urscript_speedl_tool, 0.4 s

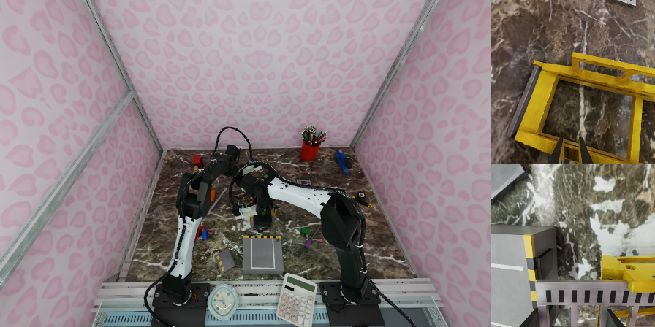R 46 793 353, -9 98 -19, 2 19 98, 57. L 17 830 590, 67 74 3, 23 -17 -96, 13. Camera 876, -1 76 65, 100 2 0

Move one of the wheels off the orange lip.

speedl(in_tool([-0.002, 0.071, 0.004, 0.01, -0.01, -0.01]), a=5) # right
rq_move(52) # right
speedl(in_tool([0.000, 0.000, 0.000, 0.00, 0.00, 0.00]), a=5) # left
rq_move(220) # left
